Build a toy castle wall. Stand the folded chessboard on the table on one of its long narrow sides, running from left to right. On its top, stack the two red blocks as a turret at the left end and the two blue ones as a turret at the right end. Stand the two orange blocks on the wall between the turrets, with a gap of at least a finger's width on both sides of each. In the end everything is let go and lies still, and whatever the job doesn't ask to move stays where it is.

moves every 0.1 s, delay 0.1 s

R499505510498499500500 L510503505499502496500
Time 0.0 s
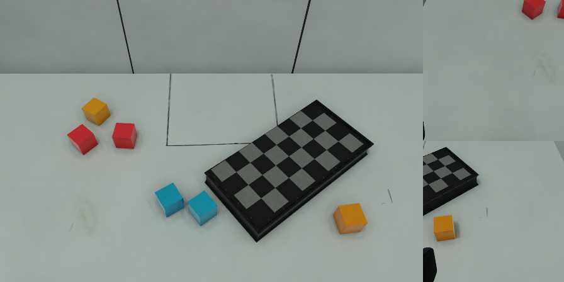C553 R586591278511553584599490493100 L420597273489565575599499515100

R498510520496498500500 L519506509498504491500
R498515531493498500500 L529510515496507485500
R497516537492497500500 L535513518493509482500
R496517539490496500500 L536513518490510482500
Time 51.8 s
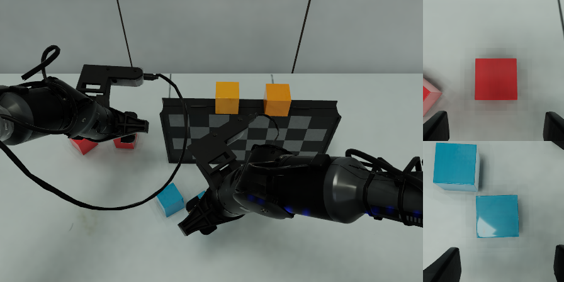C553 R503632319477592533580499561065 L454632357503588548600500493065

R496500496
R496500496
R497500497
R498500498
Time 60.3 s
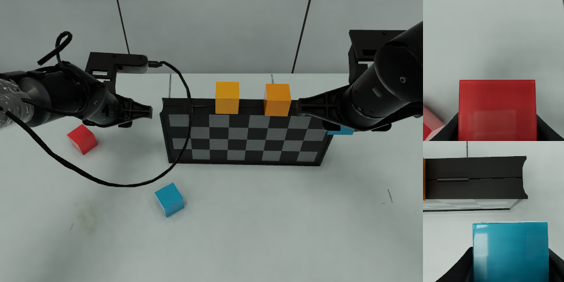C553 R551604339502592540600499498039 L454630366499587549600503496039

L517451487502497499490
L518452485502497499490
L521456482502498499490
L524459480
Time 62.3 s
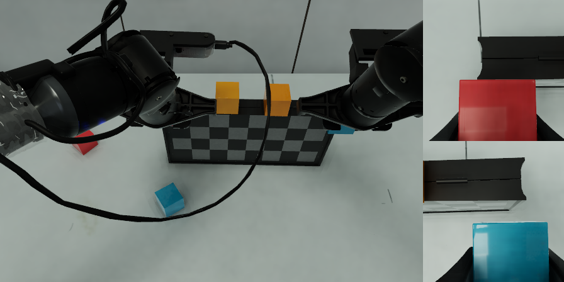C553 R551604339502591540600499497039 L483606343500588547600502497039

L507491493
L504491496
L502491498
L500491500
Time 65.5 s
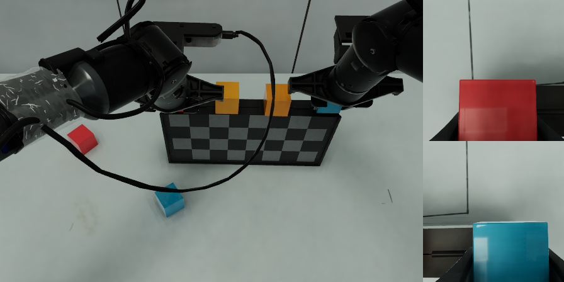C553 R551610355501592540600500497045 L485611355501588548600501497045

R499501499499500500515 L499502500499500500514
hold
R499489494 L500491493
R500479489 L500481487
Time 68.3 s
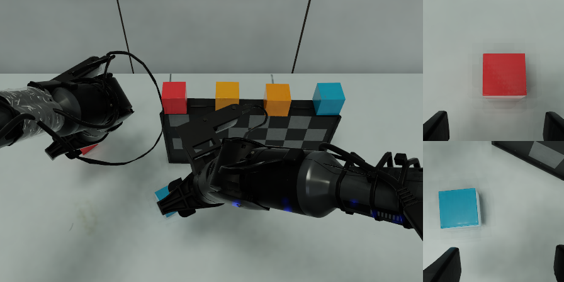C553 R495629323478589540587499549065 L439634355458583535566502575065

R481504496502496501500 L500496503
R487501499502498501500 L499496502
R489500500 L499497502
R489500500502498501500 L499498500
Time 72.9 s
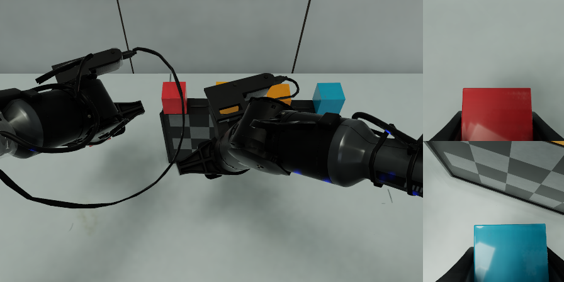C553 R509617333485588546595500531039 L452618345476583550591502542039

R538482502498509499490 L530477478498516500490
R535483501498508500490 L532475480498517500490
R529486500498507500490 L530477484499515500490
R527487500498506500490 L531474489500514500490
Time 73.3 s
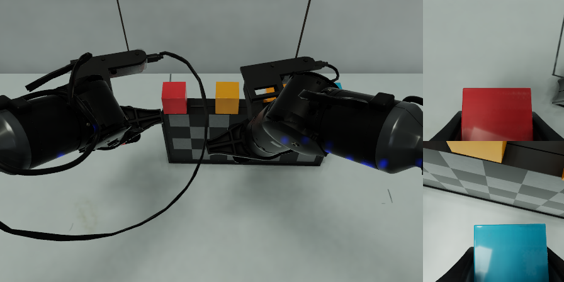C553 R519611335489588546598501521039 L462611340484584552597503524039

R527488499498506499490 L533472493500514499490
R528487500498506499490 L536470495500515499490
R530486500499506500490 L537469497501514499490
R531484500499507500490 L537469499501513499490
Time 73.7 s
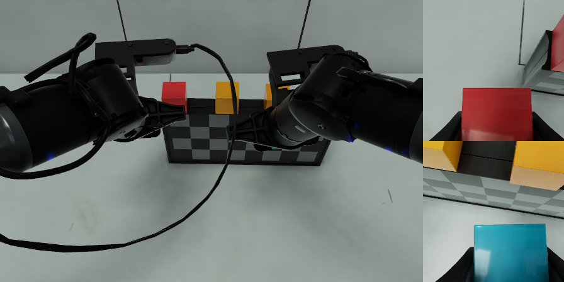C553 R528607337493588546599500515039 L473602339493583555599502510039

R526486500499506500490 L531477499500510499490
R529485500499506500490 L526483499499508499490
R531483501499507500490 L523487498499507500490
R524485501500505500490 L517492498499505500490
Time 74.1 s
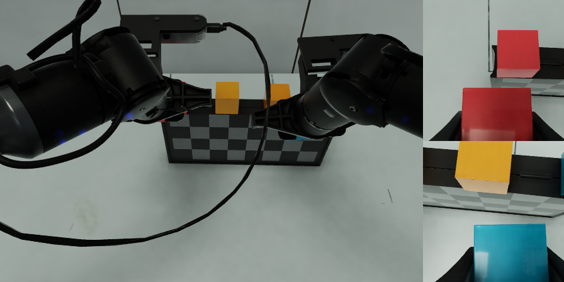C553 R537603338497589546600500507039 L482594340499582557600501501039

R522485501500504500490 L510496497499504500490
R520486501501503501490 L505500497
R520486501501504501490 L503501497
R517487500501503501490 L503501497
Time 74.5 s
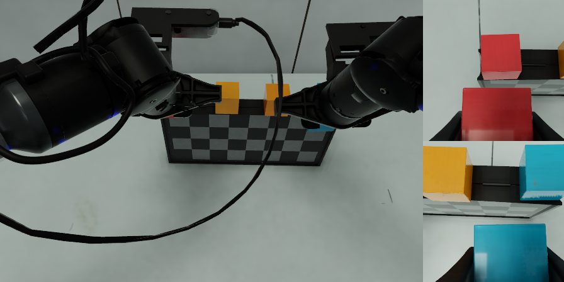C553 R544599339499588547600500502039 L484593340500582557600501499039

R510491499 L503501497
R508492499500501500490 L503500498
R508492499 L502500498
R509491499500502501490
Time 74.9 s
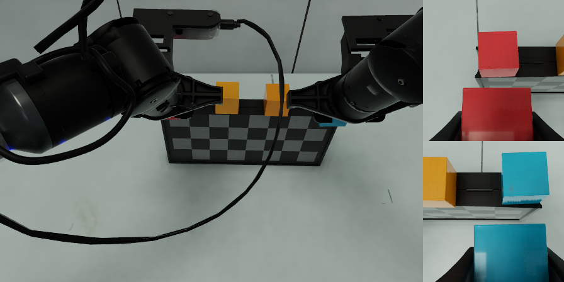C553 R547597339501588547600499500039 L484593340500583556600501498039

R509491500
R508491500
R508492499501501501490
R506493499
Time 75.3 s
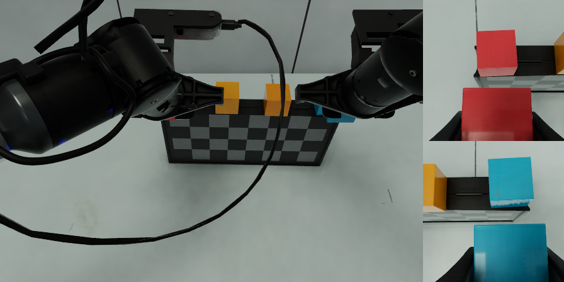C553 R550595340501588547600499499039 L484593340501583556600501498039

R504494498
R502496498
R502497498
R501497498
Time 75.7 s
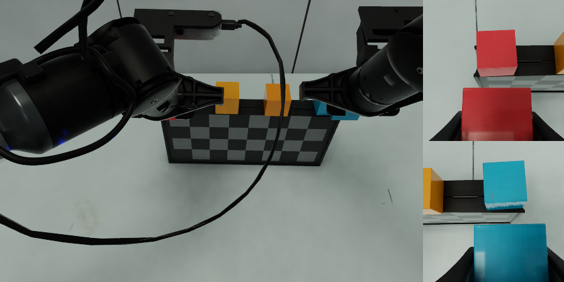C553 R550595340501588548600499498039 L484593340501583556600501498039

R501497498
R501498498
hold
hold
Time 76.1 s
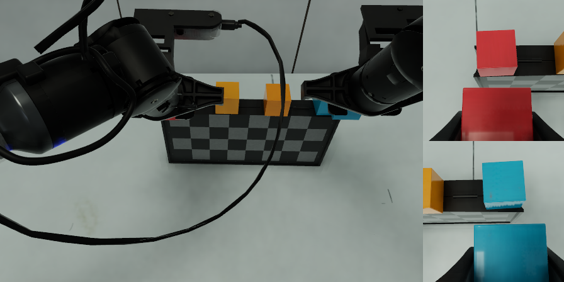C553 R551594340501588548600500498039 L484593340501583556600501498039

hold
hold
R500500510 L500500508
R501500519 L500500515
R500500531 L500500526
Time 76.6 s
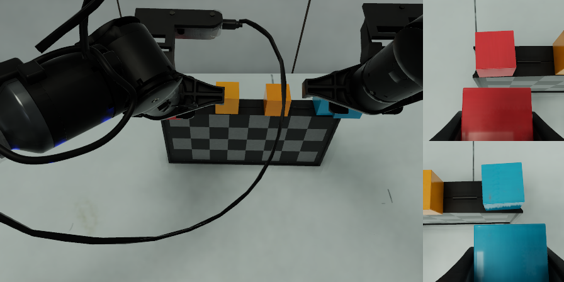C553 R551593342501587549600501498039 L485593341501583556600501497039

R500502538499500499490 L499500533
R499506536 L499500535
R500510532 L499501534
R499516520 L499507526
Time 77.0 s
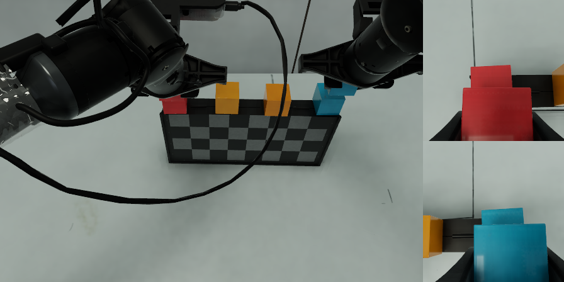C553 R551594353501588548600500498039 L486593352501583556600501497039

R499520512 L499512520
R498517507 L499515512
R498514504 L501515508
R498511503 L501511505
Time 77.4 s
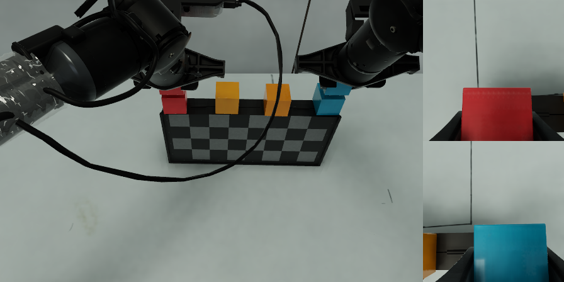C553 R551598355501588547600500498039 L485597356500584555600502497039

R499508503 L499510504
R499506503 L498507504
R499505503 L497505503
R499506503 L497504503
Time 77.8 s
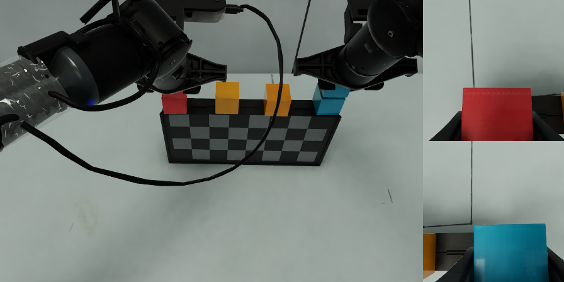C553 R551599355501588548600500498039 L486599356501584555600501496039

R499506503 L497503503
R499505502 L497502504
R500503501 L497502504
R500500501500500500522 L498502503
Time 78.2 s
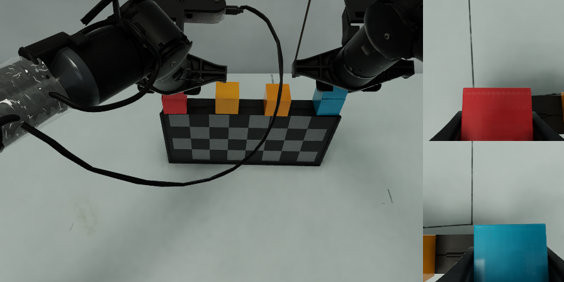C553 R551600356501588547600500498039 L486599356501583555600501496039

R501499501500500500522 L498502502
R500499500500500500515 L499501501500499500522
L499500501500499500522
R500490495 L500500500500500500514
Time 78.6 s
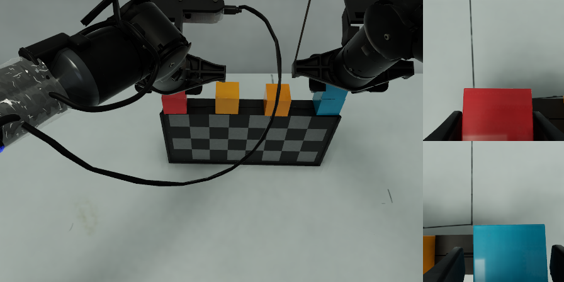C553 R551600356501588547600500498060 L486600356501583555600501497058

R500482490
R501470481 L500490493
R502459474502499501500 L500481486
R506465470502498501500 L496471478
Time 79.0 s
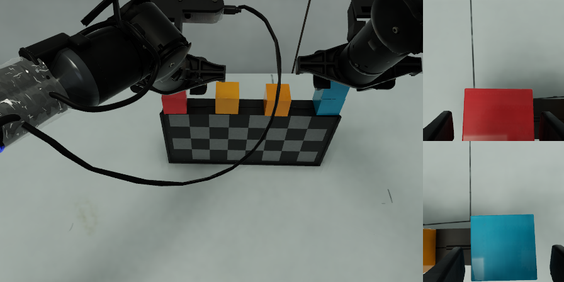C553 R552594352501588548600500497060 L485599356500583555600501498059

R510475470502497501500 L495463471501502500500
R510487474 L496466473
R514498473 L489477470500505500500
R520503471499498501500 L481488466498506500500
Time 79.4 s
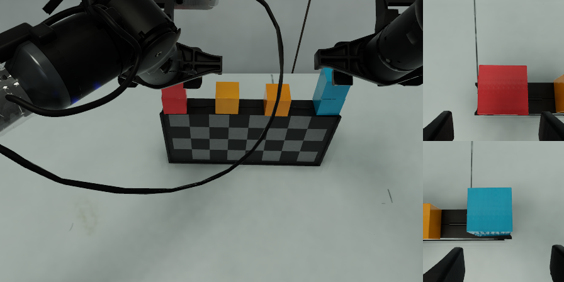C553 R555587345500586550600501499060 L483589348502582557600500497059

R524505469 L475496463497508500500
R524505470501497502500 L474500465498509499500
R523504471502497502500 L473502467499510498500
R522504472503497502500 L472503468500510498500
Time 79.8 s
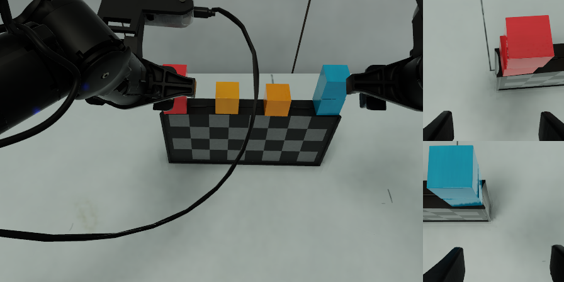C553 R565589335499587550600501500060 L474589337505584554599501488059

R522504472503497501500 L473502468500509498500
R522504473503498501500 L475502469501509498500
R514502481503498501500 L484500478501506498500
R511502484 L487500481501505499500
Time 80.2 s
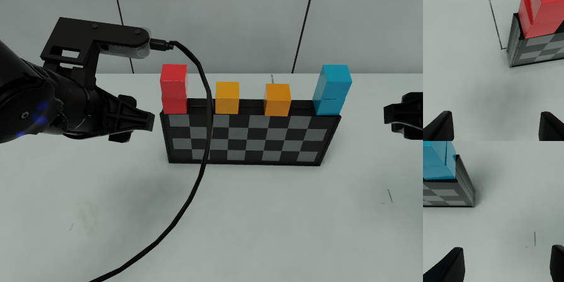C553 R573591326498585552600502501060 L465590327510584554598501479059

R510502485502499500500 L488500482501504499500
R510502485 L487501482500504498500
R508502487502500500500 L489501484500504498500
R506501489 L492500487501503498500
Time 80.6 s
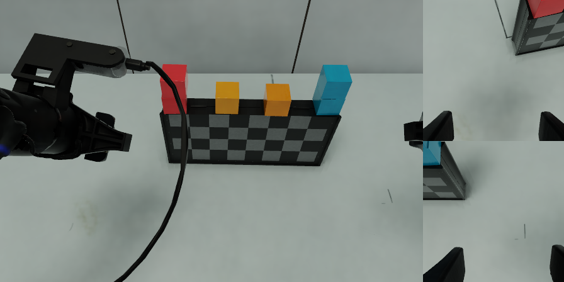C553 R577592322499585553600501501060 L460591322512584553597501477059

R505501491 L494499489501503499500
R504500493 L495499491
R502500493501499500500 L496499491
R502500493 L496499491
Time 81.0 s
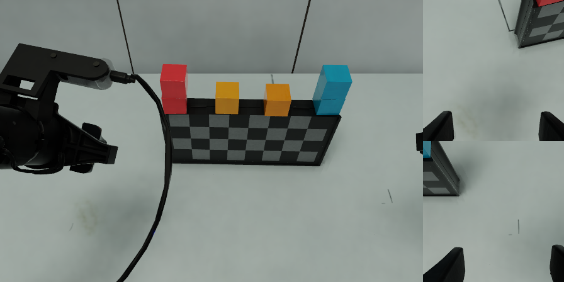C553 R580592320499584554600501500060 L457592320512583554597502475059

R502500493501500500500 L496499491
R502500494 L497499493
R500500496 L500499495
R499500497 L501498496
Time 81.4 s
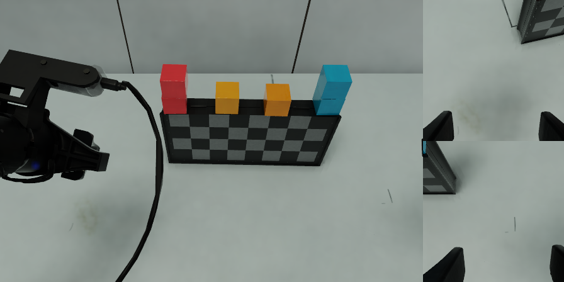C553 R581592319501584554600500499060 L456592318512583554597502475059

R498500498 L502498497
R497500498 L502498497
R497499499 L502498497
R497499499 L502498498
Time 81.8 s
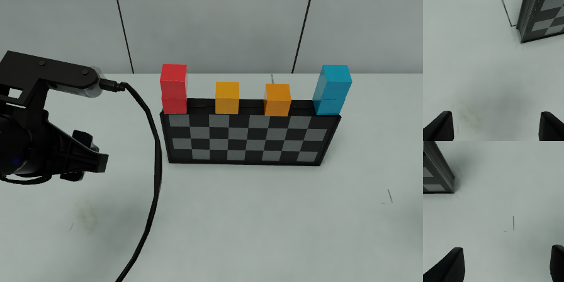C553 R581592318500584554600500500060 L456592318513583554597501474059

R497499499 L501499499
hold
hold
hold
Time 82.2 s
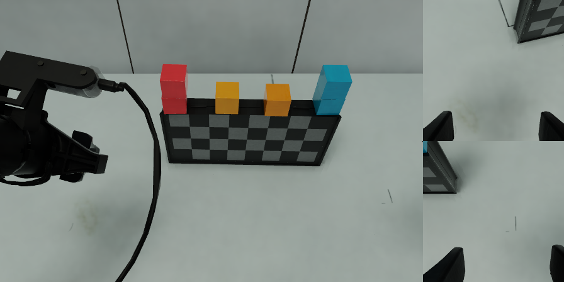C553 R581592318500584555600500500060 L456591317514583554597500474059

hold
hold
hold
hold
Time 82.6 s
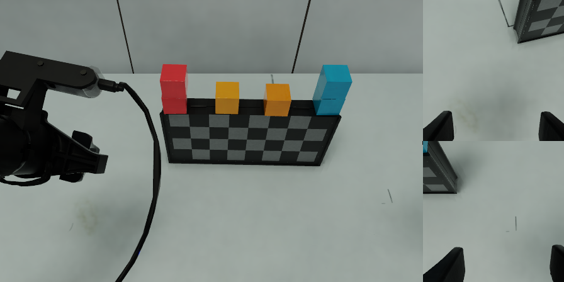C553 R580592318500584555600500500060 L456591317514583554597500474059

hold
hold
hold
hold
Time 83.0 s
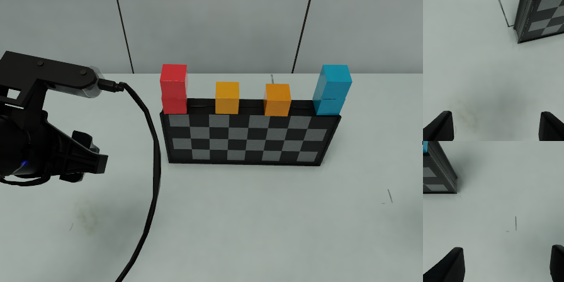C553 R580592318500584555600500500060 L456591317514583554597500474059

hold
hold
hold
hold
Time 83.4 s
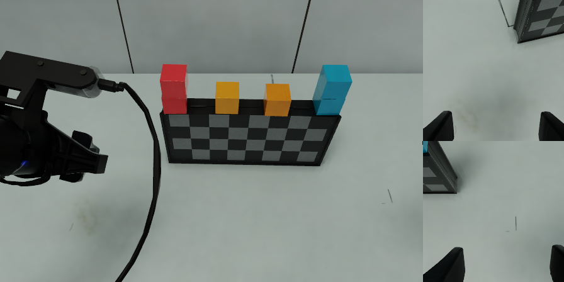C553 R580592318500584555600500500060 L456591317514583554597500474059

done
